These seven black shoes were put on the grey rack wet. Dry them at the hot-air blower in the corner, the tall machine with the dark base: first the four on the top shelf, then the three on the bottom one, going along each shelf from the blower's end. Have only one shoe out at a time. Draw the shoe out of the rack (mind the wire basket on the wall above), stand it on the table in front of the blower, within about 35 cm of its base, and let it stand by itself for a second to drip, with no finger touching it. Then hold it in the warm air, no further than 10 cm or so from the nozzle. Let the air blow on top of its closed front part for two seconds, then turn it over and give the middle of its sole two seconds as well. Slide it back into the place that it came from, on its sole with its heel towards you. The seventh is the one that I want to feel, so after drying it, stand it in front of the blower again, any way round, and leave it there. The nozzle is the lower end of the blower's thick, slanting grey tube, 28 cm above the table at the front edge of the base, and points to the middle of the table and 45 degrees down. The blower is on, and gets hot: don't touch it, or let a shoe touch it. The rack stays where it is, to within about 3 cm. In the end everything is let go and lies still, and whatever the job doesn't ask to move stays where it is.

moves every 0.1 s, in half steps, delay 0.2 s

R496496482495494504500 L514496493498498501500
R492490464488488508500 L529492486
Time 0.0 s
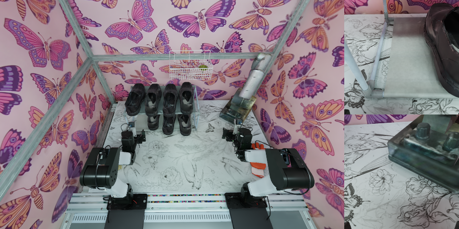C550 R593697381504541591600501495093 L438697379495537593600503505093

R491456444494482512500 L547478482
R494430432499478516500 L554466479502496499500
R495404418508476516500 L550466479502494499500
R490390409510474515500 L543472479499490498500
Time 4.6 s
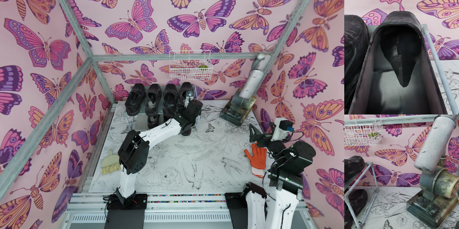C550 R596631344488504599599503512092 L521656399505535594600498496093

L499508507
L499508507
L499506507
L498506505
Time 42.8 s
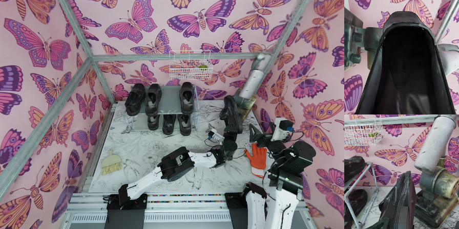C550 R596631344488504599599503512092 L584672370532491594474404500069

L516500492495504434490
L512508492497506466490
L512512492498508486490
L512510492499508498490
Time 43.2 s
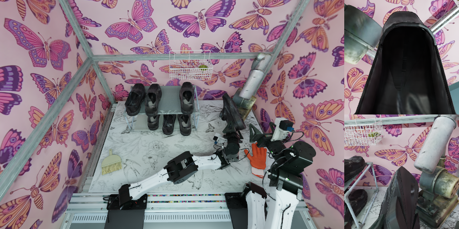C550 R596631344488504599599503512092 L586669371520481596431428500069

L514510491501508502490
L516512492501508506490
L516512492502508508490
L516512492502508508490
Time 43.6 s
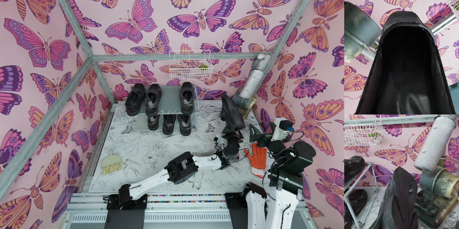C550 R596631344488504599599503512092 L585669371518480596426433500069

L516512492502508508490
L515512495502508508490
L512512497501506506490
L508514498499504507490
L504516500499502507490
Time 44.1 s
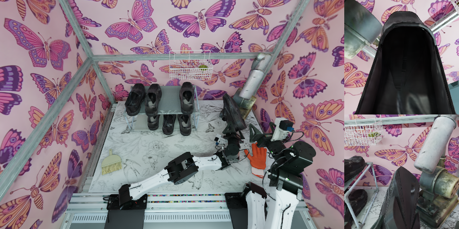C550 R596631344488504599599503512092 L586668370521480596426433502069

L501514502
L498506501
hold
L496496502
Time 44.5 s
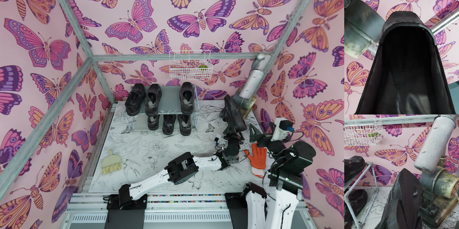C550 R596631344488504599599503512092 L587670369524481595428430503069

L496494502
L496494502
L496494502
L496494502
L496494502
L496494502
L498494501
L498494501
L498494501
L496494502
L498494501
L498496501
L498496501
L498496501
L498496501
L498496501
L498496501
L486482498504494509490
L472468498510490522490
L453458494515484541490
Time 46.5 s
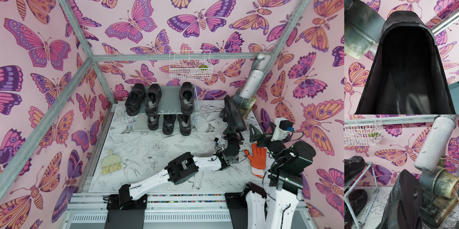C550 R596631344488504599599503512092 L587671369524481595429429503069

L437438492517480554490
L411398489518472576490
L392366487517468592490
L368348487515462610490
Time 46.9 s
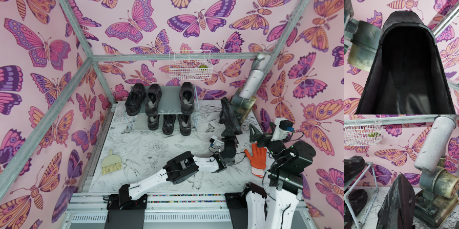C550 R596631344488504599599503512092 L582676368524484596452412497069

L353348490510460624490
L345372491503460636490
L343400491495460644490
L340434490488460652490
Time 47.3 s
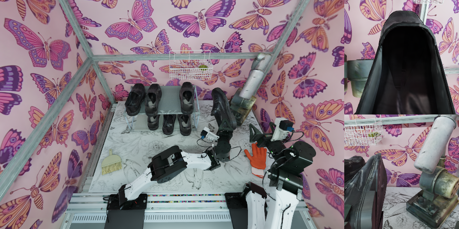C550 R596631344488504599599503512092 L564653365517487598502401487069

L339456488483462656490
L337478487476464660490
L332492487473464661490
L328508488468466661490
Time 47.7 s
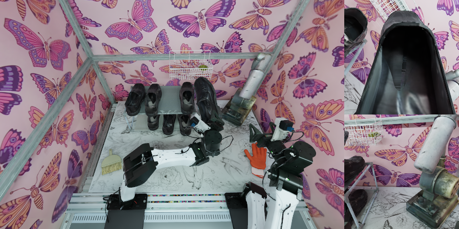C550 R596631344488504599599503512092 L540636362504496600562422494069

L324522488464468661490
L330538492456474660490
L336548496451482658490
L362564521446500625490
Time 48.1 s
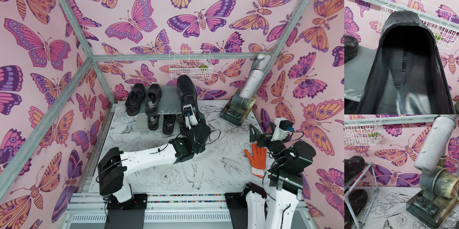C550 R596631344488504599599503512092 L517631361491506599597479510069

L385580546444514591490
L428582576455518537490
L466578591468518493490
L494562589484514470490
